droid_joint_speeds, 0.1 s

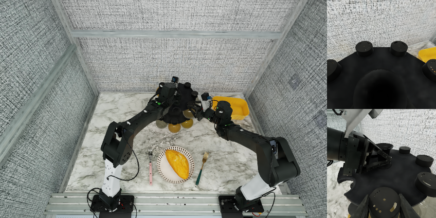R joints 16 94 52 33 -29 -3, 437 -91 237, 69 71 -14, 71 -70 -2, 41. L joints -33 116 98 -6 -10 -5, 521 -4 245, 84 -35 -40, -38 -92 1, 37. Camera -126 66 888, 63 0 -77, 0 -100 0

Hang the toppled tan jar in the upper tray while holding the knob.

[0.00, -0.03, -0.03, 0.00, 0.01, 0.00, 0.63, 0.00, 0.05, 0.07, -0.01, -0.11, 0.03, 0.66]
